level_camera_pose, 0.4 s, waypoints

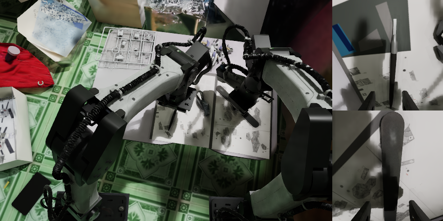R 220 682 249, 0 100 -4, 76 2 65, 48. L 17 675 244, -1 100 -1, 95 1 -32, 34. Camera 716, -1 95 32, 100 1 0
R555671312500600496576502565048 L504669311499600499595501468034

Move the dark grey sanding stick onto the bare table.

R555673313500600498577501564048 L505672310499600499595501468032
